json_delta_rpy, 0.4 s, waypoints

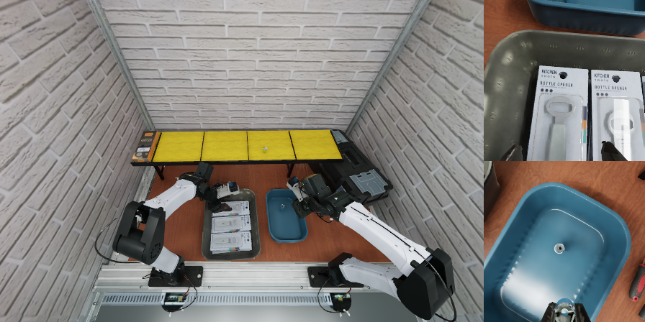R 242 -168 142, 41 24 -88, 52 -86 1, 16. L 269 115 105, 6 -63 -77, -99 -12 2, 57. Camera -124 61 886, 63 -1 -78, 0 -100 1

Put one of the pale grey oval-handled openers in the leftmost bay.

{"right": {"position": {"x": 0.0, "y": 20.0, "z": -50.0}, "rotation": {"roll": 0.6, "pitch": -0.6, "yaw": 2.1}, "grip": 0.14}, "left": {"position": {"x": -1.8, "y": -1.9, "z": -4.4}, "rotation": {"roll": -1.8, "pitch": -0.8, "yaw": -0.9}, "grip": 0.67}}
